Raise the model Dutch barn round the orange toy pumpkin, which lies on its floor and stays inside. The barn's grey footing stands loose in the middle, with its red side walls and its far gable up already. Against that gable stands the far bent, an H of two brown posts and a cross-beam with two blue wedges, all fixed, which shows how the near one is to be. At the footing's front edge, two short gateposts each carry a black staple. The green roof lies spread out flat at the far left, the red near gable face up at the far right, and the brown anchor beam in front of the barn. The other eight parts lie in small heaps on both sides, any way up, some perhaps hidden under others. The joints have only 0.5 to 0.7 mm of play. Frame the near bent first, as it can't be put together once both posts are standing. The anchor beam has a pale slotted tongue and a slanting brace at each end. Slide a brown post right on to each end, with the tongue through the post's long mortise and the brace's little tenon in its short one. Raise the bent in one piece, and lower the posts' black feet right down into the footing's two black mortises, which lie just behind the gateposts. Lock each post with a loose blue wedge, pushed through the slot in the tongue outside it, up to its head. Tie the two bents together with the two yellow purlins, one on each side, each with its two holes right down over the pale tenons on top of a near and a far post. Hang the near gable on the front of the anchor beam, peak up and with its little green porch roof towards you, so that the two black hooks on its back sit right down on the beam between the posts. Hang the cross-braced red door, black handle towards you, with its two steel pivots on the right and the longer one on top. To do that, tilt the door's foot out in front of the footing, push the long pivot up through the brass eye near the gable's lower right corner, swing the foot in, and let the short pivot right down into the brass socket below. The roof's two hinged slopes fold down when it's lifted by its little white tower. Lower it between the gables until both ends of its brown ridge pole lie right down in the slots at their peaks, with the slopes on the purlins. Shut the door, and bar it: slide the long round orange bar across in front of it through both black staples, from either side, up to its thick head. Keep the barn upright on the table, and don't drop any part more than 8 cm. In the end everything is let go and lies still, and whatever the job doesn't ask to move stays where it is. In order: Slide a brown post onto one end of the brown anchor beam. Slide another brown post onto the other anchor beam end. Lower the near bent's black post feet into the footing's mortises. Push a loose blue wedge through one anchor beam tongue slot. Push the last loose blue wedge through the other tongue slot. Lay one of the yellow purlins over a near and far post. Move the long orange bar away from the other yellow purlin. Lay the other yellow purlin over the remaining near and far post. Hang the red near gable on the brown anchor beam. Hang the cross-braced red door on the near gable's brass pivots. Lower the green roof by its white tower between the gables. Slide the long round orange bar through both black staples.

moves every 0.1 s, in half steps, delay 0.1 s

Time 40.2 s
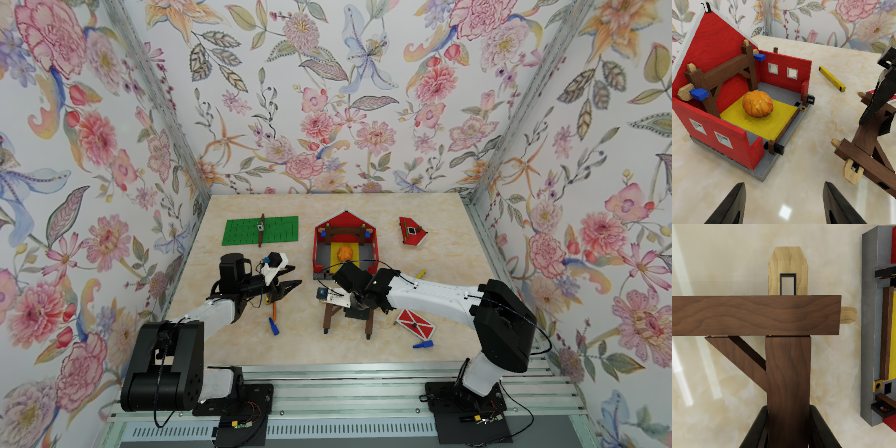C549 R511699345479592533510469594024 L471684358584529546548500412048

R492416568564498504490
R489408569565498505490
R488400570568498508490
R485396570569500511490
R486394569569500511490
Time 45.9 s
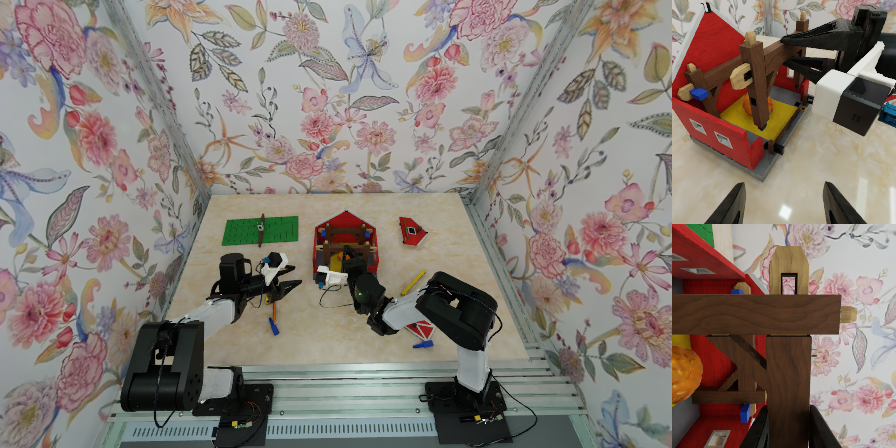C549 R507677379474500597500400500024 L471684358584529546548500412048

R504536496
R504546496
R504550496497498500490
R504548496
R504544496
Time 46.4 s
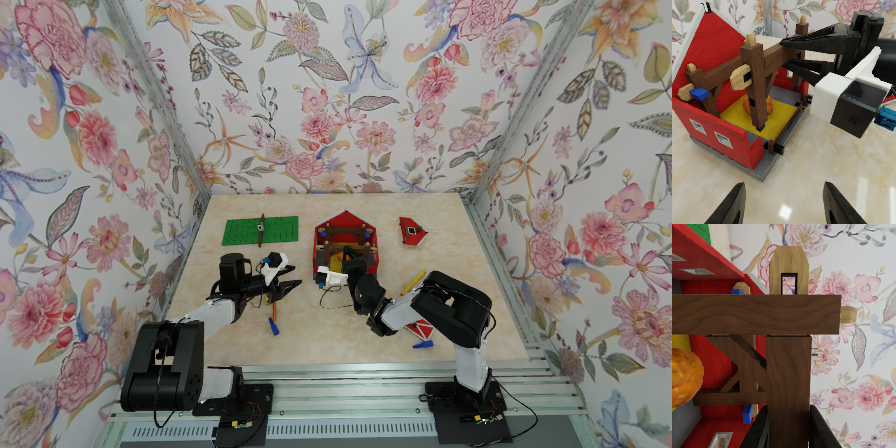C549 R508679379474498597502400498024 L471684358584529546548500412048

R505542494
R505542494
R504546496
R504544496
R504538496
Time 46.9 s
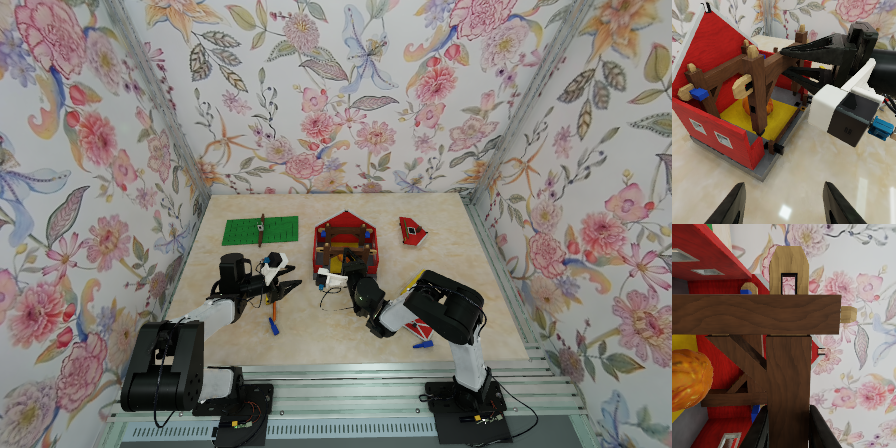C549 R507681379474497597503400498024 L471684358584529546548500412048

R505532494
R505530494
R505530494
R505532494494498497490
R504528496494498497490
